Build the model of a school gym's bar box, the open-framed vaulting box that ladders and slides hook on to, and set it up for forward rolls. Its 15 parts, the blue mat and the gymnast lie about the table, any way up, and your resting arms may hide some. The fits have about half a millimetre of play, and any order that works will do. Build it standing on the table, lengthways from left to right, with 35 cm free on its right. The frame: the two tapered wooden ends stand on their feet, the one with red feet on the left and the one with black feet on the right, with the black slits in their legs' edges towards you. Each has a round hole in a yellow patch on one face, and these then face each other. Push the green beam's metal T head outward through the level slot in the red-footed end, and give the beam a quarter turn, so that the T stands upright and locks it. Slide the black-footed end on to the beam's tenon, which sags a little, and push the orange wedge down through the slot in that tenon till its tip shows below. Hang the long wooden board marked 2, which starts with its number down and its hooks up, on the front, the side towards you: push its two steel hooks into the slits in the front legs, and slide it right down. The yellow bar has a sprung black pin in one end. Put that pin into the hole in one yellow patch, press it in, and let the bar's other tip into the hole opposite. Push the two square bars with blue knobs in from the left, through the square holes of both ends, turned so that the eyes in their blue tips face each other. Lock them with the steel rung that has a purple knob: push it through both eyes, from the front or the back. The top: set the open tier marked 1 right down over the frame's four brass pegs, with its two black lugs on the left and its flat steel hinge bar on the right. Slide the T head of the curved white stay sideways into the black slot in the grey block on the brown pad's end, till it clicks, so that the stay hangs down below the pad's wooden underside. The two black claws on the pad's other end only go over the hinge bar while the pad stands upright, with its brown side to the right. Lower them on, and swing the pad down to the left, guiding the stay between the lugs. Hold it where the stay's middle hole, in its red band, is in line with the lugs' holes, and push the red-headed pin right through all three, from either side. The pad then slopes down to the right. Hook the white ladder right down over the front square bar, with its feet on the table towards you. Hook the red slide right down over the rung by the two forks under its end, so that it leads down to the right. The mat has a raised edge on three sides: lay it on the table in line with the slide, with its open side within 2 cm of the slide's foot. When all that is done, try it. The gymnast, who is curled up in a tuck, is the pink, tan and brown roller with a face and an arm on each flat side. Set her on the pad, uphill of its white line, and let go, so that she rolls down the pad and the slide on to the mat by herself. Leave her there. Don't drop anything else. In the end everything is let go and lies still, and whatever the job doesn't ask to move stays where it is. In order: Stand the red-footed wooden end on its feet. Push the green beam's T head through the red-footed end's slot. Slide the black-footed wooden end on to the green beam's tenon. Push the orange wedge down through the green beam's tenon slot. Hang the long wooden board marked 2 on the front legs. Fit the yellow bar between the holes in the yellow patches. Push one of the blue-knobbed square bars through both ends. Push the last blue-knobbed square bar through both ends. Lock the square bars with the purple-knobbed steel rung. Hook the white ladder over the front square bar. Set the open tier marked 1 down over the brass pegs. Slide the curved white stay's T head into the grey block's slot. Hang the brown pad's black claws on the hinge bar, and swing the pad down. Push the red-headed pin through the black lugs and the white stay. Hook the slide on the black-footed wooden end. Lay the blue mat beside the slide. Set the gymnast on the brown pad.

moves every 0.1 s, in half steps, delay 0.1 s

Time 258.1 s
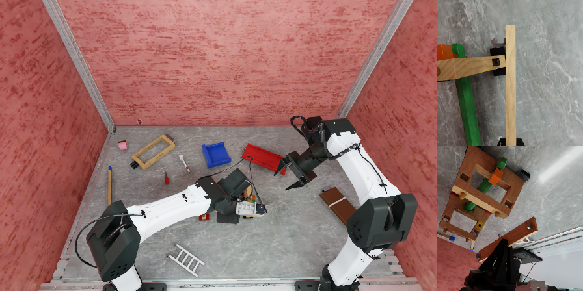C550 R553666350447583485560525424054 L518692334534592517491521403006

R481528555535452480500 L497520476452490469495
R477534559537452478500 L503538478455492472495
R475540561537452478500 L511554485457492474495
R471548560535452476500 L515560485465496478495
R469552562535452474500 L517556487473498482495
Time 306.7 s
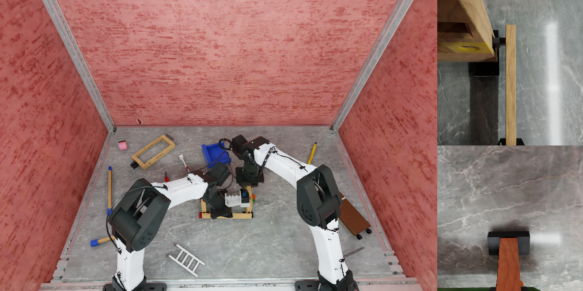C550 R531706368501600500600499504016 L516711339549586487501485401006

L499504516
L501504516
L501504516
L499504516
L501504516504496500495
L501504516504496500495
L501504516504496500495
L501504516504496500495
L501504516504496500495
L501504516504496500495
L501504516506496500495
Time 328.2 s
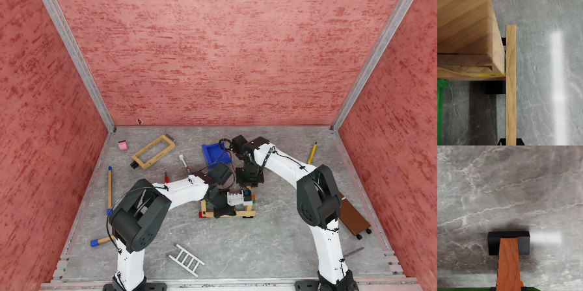C550 R531706367501600500600499504016 L519710341553584491502488401006

L461508474491502522495
L465506474491502518495
L471506474491502516495
L471506476491502516495
L477504479493502514495
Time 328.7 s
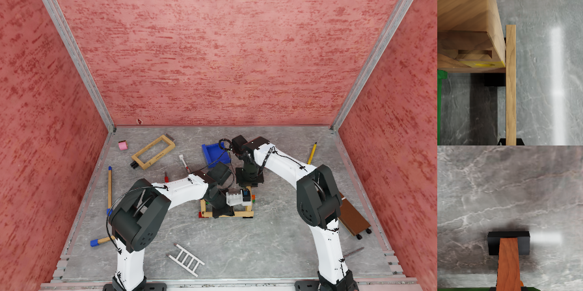C550 R531706367501600500600499504016 L517711341551585490502488401006

L483504481493502510495
L487502485496502508495
L491502487496500506495
L491502487496500506495
L491502487496500506495
L491502487496502506495
L491502487496502506495
L491502487496502506495
L491502487496500506495
L491502487496500506495
L491502487496500506495
L491502487496502506495
L491502487496502506495
L491502487496500506495
L491502487496500506495
L493502488496500506495
L491502487496502506495
L491500487496502506495
L491502487496502506495
L491502487496500506495
L491502487496500506495
L491502487496500506495
L493502488496500506495
L491502487496502506495
L491502487496502504495
L493502488496502504495
L493502488496500504495
L493502488496500506495
L491502487496500506495
L491502487496502504495
L493502488
L493502488496500504495
L493502488496500506495
L491502487496500504495
L493502488
L493502488496502504495
L493502488496502504495
L493502488496502504495
L493502488496500504495
L493502488496500504495
L493502488
L493502488
L493502488
L493502488
L493502488
L493502490
L493502490
L492500492
L492502492
L493500490
L494500492
L494500492
L494502492
L494500492
L494500492
R502502500 L495500486498502504495
L495498480
L493498480
R500504500 L491496475496504504495
R500504502 L489498475
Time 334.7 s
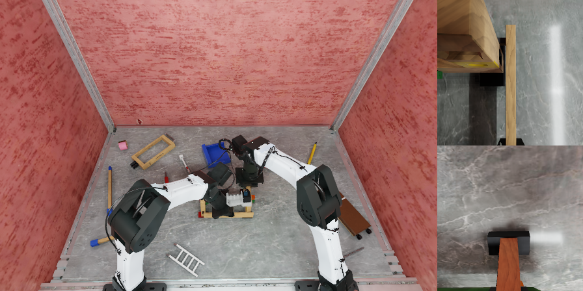C550 R531706367500600499600500503016 L517710339550586490501487401006

R500504502 L485500475
R500504500 L483500477
R500504500 L490498491
L498498504
R500504500 L501498510
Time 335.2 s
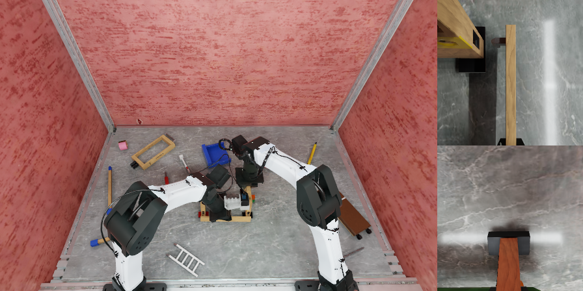C550 R531706367500600500600500504016 L514710336547587487501484401006

L503500512
L505500512
R502504500 L505498512
R502504500 L507498512
L507498512
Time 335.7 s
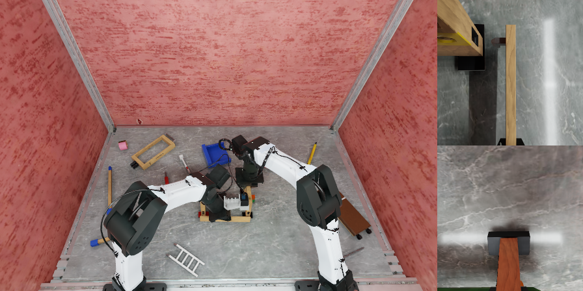C550 R531706367500600500600500504016 L514710336547587486501484401006

L507498512
R502504498 L507498512
R502504498 L507498512
R500504498 L507498512
R500504498 L509498513
R502504498 L509498513
R502504498 L509498511
R502504498 L508500508
R500504498 L508502506
R502504498 L508502506
R502504498 L508502506
R502504498 L508502506
R500504498 L508502506
R500504498 L508502506
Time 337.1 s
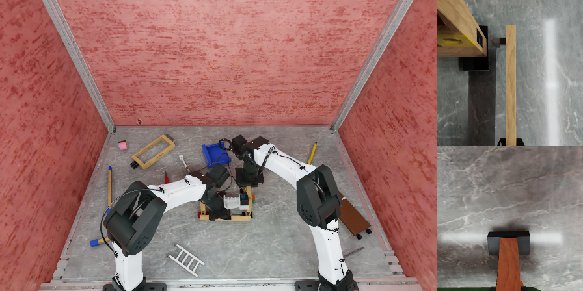C550 R531706367500600500600500504016 L514710337548587487500485401006

R502504498 L506502504
R502504498 L504504500
R502504498 L502504498
R502504498
R502504498
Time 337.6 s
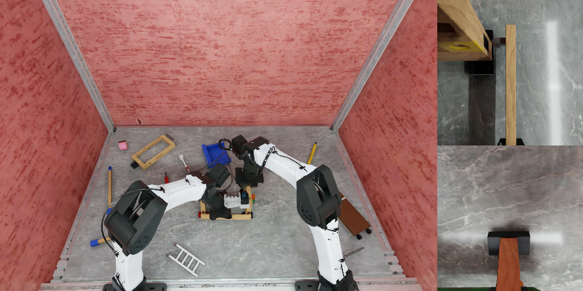C550 R531706367500600500600500504016 L515710338548587488500486401006

R500504498
R500504498 L500502496
hold
R502504498
R502504498
hold
hold
R502504498
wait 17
L500504500
L500506502
L500506504
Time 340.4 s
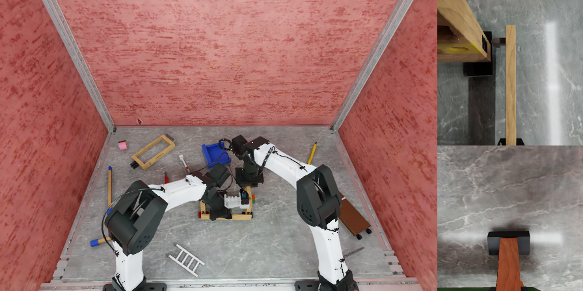C550 R531706367500600500600500504016 L515710337549586487500486401006

L500506506
L501502510
L503500512
L505498514
L507494516
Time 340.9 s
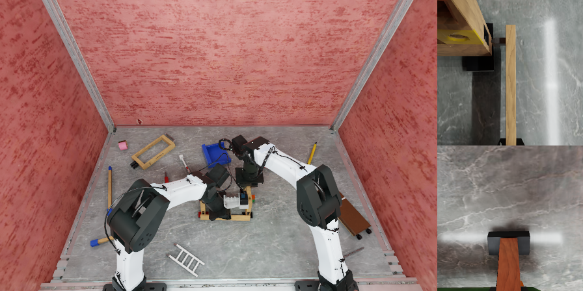C550 R531706367500600500600500504016 L514712338548587486500484401006

L509490519
L509486521
L509488523
L509488527
L508488531506498498495
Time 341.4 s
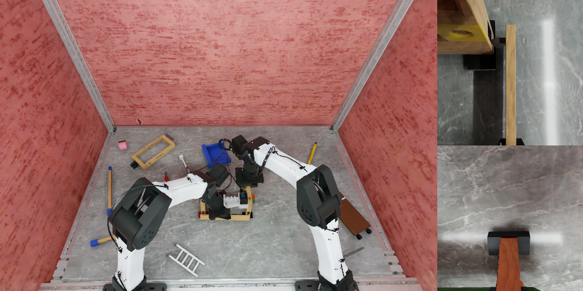C550 R531706367500600500600500504016 L514713338547587485500483402006

L508488533508498498495
L508488536508498498495
L508490540510498497495
L508490540512496497495
L508488540514496497495
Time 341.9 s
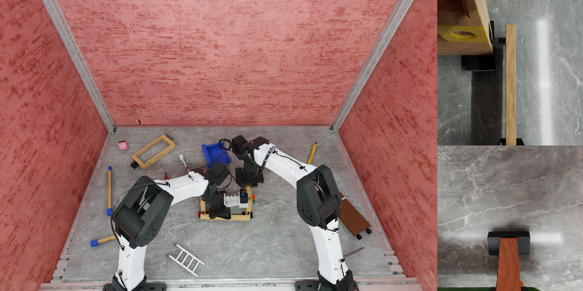C550 R531706367500600500600500504016 L514713338547586481499479402006

L508488540516496497495
L508490540514496497495
L508490540514496497495
L508490540514496497495
L508488540516496499495
L508488540516496499495
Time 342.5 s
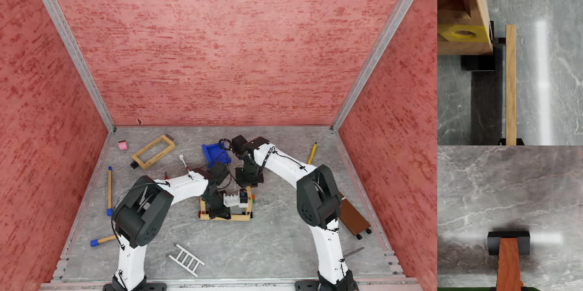C550 R531706367500600500600500504016 L514713338548586480499478402006

L508488538516496499495
L508488538516496499495
L508488538516496499495
L508490538516496499495
L508490540516496497495
L508490538516496497495
L508488538516496499495
L508490538516496499495
L508488538516496497495
L508490538516496497495
L508490538516496497495
L508490538516496499495
L508490538516496499495
L508488538516496497495
L508488540516496497495
L508490538516496497495
L508490538516496499495
L508488534516498499495
L508488529516498497495
L507486522518498497495
L507486518518498497495
L507484512518498499495
L508482508518498499495
L508480504516498499495
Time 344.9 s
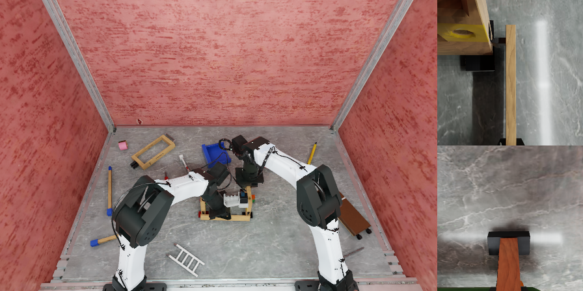C550 R531706367500600500600500504016 L514713338548586481499478402006

L506478498516498499495
L506476500514498499495
L504476502512498499495
L504476502510498499495
L504478502508498498495
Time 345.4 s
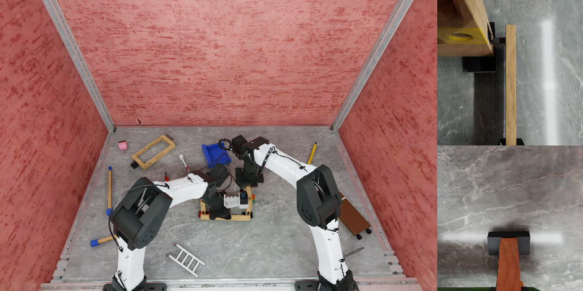C550 R531706367500600500600500504016 L514713338548586484499482402006

L504478502508498498495
L504478502508498498495
L504478504508498498495
L504478506508498498495
L504482508508498500495
L502486508506498500495
L501486510506498500495
L501486512506498500495
L503486510506498500495
L504486508506498500495
L504486508506498500495
L504486508
L504486508506498500495
L503486510506498500495
L503486510506498500495
L504486508
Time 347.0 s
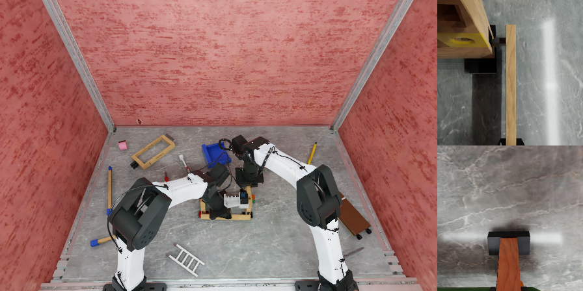C550 R531706367500600500600500504016 L515712338548586485499483401006

L504486508
L504486508
L504488508
L504488508
L504488508
L504488508
L504488508
L504488508
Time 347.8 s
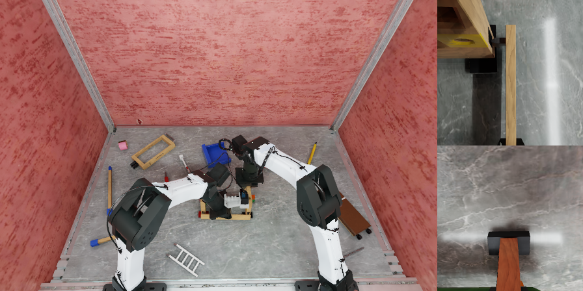C550 R531706367500600500600500504016 L515712338547587486500484401006

L504490508
L504494508
L502500504
hold
hold
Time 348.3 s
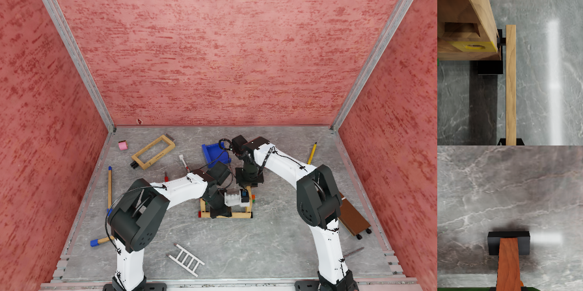C550 R531706367500600500600500504016 L515710339548587488501486401006

L502502502
L502502506502502498495
L501500510
L503500514506502496495
L503500516506502496495
L503500520506500496495
L505500524508500496495
L505500526508500496495
L505500526510502497495
L504500528510502497495
L506500532510502497495
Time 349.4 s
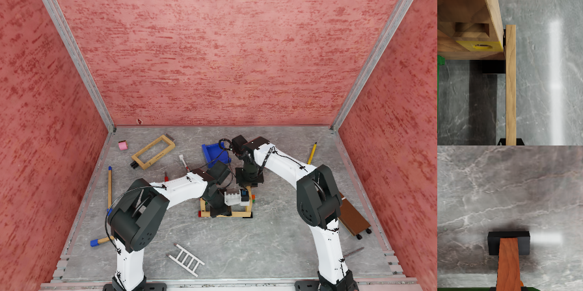C550 R531706367500600500600500504016 L515710340547587489502487401006

L506500534512502495495
L506500536512502495495
R502502498 L508500538512500495495
R502504498 L508500538512500495495
R502502498 L508500538512500495495
R502502498 L508500538512500495495
R502504498 L508500538512500495495
R502502498 L508500536510500495495
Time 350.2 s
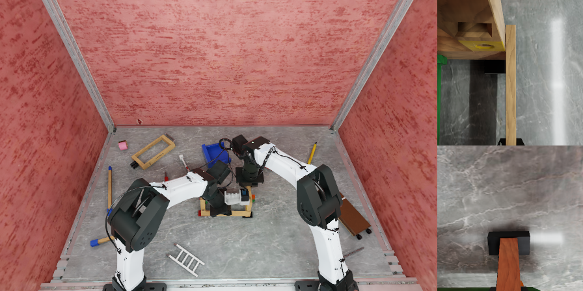C550 R531706368500600500600500503016 L515710341547588490501488401006

R500504496 L506500532510500495495
R500504494 L506498530510498495495
R498504492 L506498528510498495495
R498504492 L506498528510498495495
R498504492 L506500530508500494495
R498504492 L508500531508502492495
R498504492 L508500533508504492495
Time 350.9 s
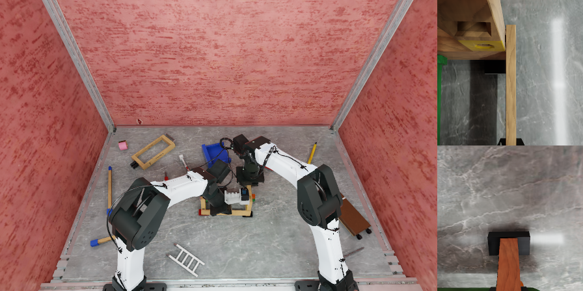C550 R532706368500600500600500502016 L515710342547588490500488401006

R498504492 L508500533508506492495
R498504492 L508500531508504492495
R498504492 L508500531508502492495
R497504490 L508500529510500495495
R497504490 L509500527510500495495
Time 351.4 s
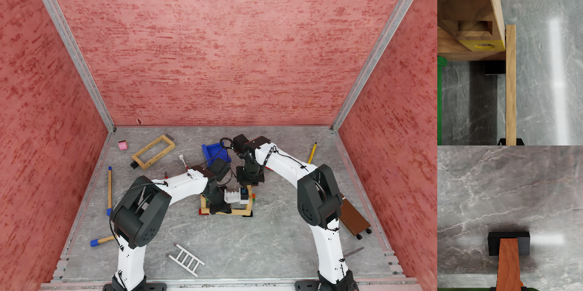C550 R532706369500600501600500502016 L515710343548587488497488401006

R497504490 L509500527510500495495
R497504490 L509500527510500495495
R497504490 L509500527510500495495
R497504490 L509500527510500495495
R497504490 L509502525508500496495
R497504490 L507504522506500496495
R497504490 L507506520506498498495
R495504488 L505508516506498500495
R495504488 L503510514504498502495
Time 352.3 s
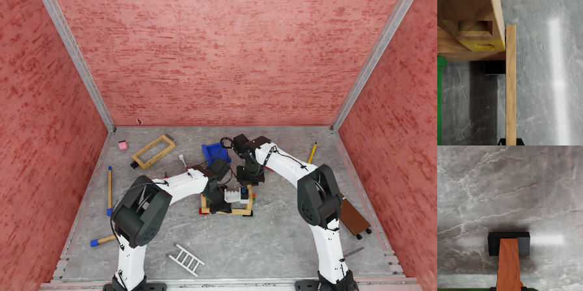C550 R532706369500600501600500501016 L515711343548587487496488401006

R495504488 L503512512
R495504488 L501516510502498502495
R495504488 L500518506
R495504488 L498520504500498504495
R495504488 L498522502
R495504488 L496524502498498506495
R495504488 L494528498498498506495
R495504488 L492530496498498508495
R495504488 L492530494496498508495
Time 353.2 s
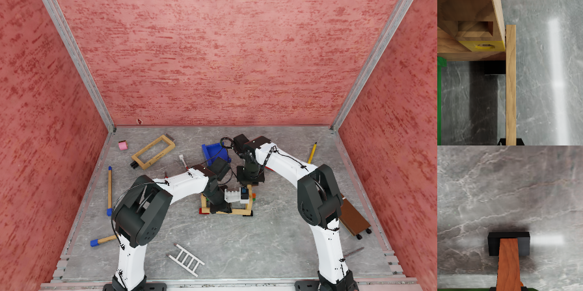C550 R532706369500600501600500501016 L515711343548587487496487401006

R495504488 L492530494496498508495
R495504488 L492530494496498508495
R495504488 L492528494496498508495
R495504488 L492528494496498508495
R495504488 L492528494496498508495
R495504488 L492528494496498508495
R495504488 L492528494496498508495
R495504488 L492526494496498506495
R495504488 L492526494498498506495
R493504488 L492524494498498506495
R495504488 L490526491496498508495
R495504488 L491528487494498508495
R495504490 L489530485494498508495
R495504488 L487530481491498510495
R495502490 L485532479489498509495
R495502490 L485534475489498509495
R495504490 L483536473487498511495
R495504490 L482536471487498511495
R495504488 L480538467485498513495
R495504490 L480538465485500513495
R495504490 L478540463483500513495
R495502490 L476540459483500513495
R495502490 L476540457481500515495
R495504488 L474540455481500515495
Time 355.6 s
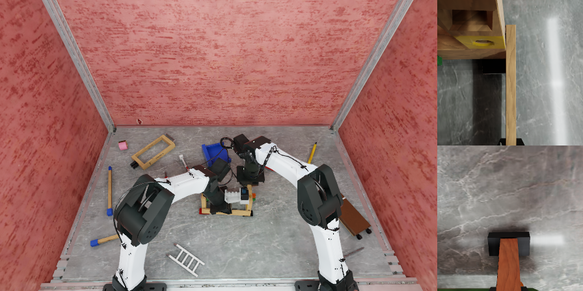C550 R532706369500600501600500501016 L515712343547587486496486401006

R495504488 L473542452481500517495
R495504488 L471542448479500517495
R495504490 L471542448479500517495
R495504490 L471542450479500517495
R495504490 L471542448479500517495
R495504488 L471542450479500517495
R495502490 L471542448479500517495
R495504490 L471542448479500517495
R495502490 L471542448479500517495
R495504490 L471542450479500517495
R495502490 L471542448479500517495
R495504490 L471540450479500517495
R497502490 L471540450479500517495
R497502490 L471540450481500517495
R495502490 L471540450481500517495
R497502490 L471540450481500517495
R497502490 L471540450479500517495
R495502490 L471540450479500517495
R497502490 L473536446479500515495
R497502490 L473532444479498515495
R497502490 L473528442477496515495
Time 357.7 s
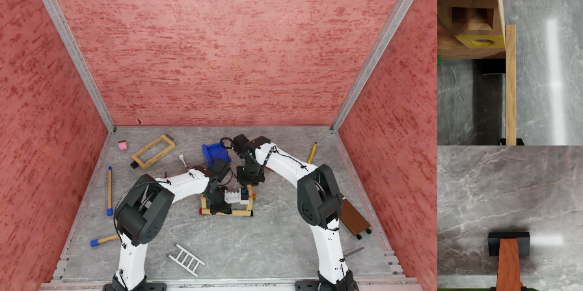C550 R532706369500600501600500502016 L515713343548586485497485401006

R495502490 L473524440477496515495
R495502490 L473520438477494515495
R497502490 L473516436477494513495
R497502490 L473518438477494515495
R496502492 L473518440477496515495
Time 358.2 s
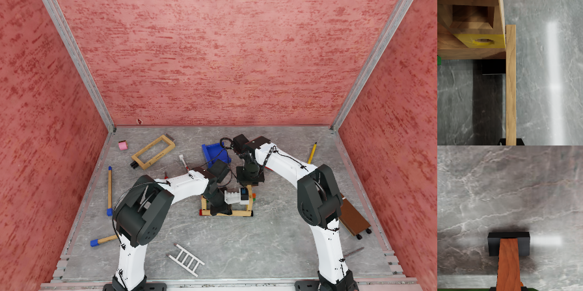C550 R532706369500600501600500504016 L515713342549586486499485401006

R498502492 L473518440477498515495
R498502492 L471518442477498515495
R498502492 L471518442477498513495
R498504492 L471518442477498515495
R498502492 L473518442477498515495
R498502492 L473518440477500515495
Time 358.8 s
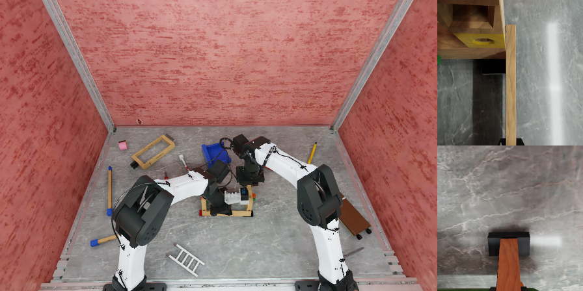C550 R532706369500600501600500504016 L515713342549586487500485401006

R498502492 L473518442477498515495
R498502492 L473518442477498515495
R498502492 L473518442477498515495
R498502492 L471518442477498515495
R498502492 L471518442477498513495
R498502492 L471518446479500513495
R500502494 L473518448479500513495
R500502494 L473518448479500513495
R500502494 L473518448479500513495
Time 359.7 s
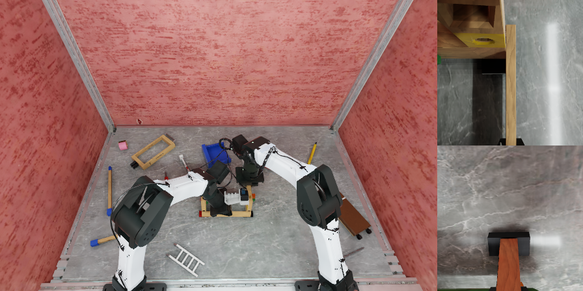C550 R531706368501600501600499505016 L515713342549586487501484401006

R502496502500504500528 L479512453481502511519
R504490508504506500528 L484504455484502507519
R503484516508506500522 L490498461486504505516
R504476530514508503500 L500486468490506499500
R504474532514508503500 L502484470490506497500
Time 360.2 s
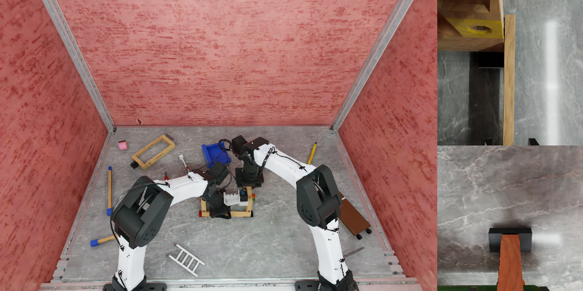C550 R531707367501600500600499505042 L514713341548587486503483401023

R506474532514508503500 L502484470492506498500
R506472532514506503500 L502484470492506498500
R504472532514506503500 L502482470490506497500
R504460532514506503500 L496472472492506498500
R504450532514506503500 L489462473492506498500
R506432532516506503500 L479444473492506498500
R506418534516508503500 L473428473492508498500
R524414545516510503500 L465418472492508498500
R537412558518514503500 L464416468492508496500
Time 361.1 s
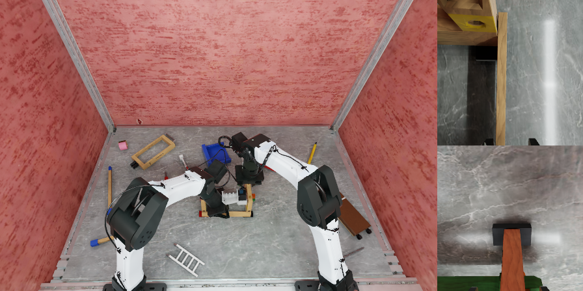C550 R530702368500600501600500505042 L512709340547587486503483402024

R558428571518518501500 L462424462490506491500
R578444580516522499500 L462432460491506487500
R582458583516520499500 L466438462489504485500
R582472581516518497500 L462446458487504477500
R582482579514518497500 L462448458487504473500
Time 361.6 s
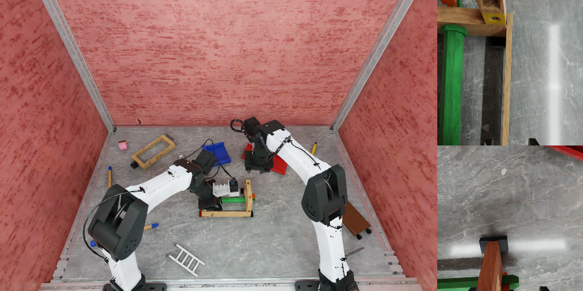C550 R540692378498600506600502495042 L505697342551586491505487401024

R584486581514518497500 L460448458490502467500
R564484568514514497500 L478452461490506471500
R568482566516514497500 L480452461494506468500
R574482566516514497500 L482450463496506464500
R586482575518516497500 L470446462498504460500
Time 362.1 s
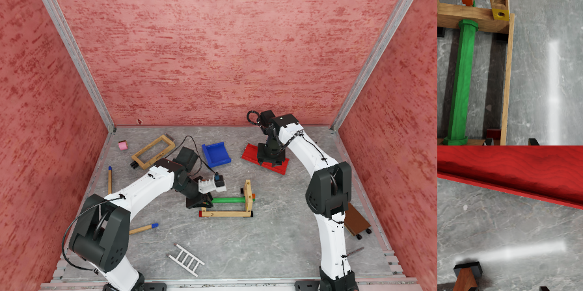C550 R551692386500600508599501486042 L497691342560580494508487401024

R574484566516514497500 L484448467500506466500
R579486564516516495500 L488450467504506464500
R581486565516516495500 L486456465504506462500
R590486569518516495500 L476456463504502458500
R577486558516514495500 L486458469504504464500
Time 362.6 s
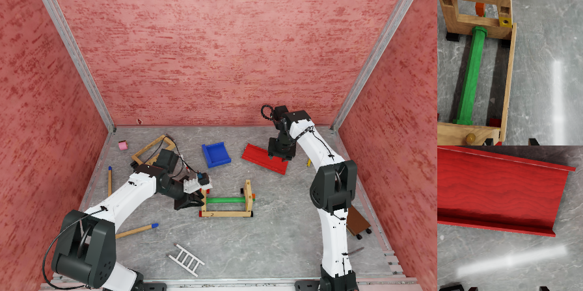C550 R564692394501599510598501478042 L489685342572569502512490401024

R585486555516516493500 L490464469508506464500
R587486557518516493500 L490472469510506462500
R599488562518516493500 L478478467510502459500
R583488559518514495500 L488476469508506464500
R591488557520516493500 L494480472512506465500
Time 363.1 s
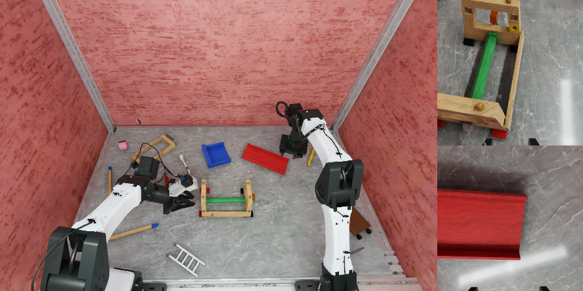C550 R577694399503599511595501470042 L481684341581558511518494402024

R593490553518516493500 L494488472512506463500
R603490556521516491500 L484500469512502461500
R587490551519514491500 L491492473510504466500
R588490547519514491500 L501486476512508471500
R578486544519512491500 L507482476512510473500
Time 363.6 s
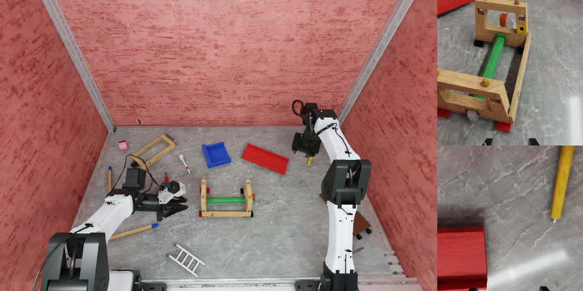C550 R591696402505599513593500463042 L476687340586547519523497403024

R576484544519512491500 L506486472507508474500
R574486544519512491500 L506488472505508476500
R570486542517510491500 L508486472503508478500
R558484537516508493500 L511484475503508478500
R552482537516508493500 L513482475501508480500
